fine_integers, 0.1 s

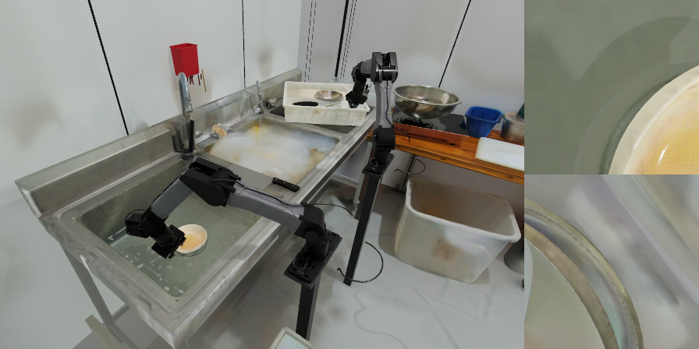R 273 -702 140, 13 -24 -96, -98 13 -17, 6. L 477 445 -89, 19 -37 -91, 0 -93 37, 40. Camera -193 848 707, 48 -68 -55, -82 -58 0
27337,-70236,13988,19907,-23232,4150,568,47698,44495,-8859,27480,448,2656,3976

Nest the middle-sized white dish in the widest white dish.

27279,-69855,14684,19983,-23287,4202,0,48056,44654,-8657,27511,425,2801,4010
